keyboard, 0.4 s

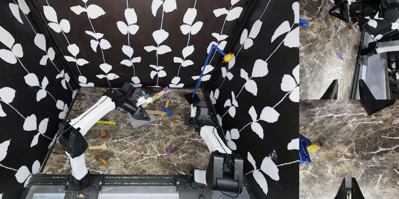R 267 778 473, -10 75 65, 98 19 -8, 7. L -6 644 398, 79 56 -24, 23 -64 -73, 33. Camera 892, 1 77 64, 100 -1 0

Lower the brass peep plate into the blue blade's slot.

R> a59 r26 w22 i18 q12 x7
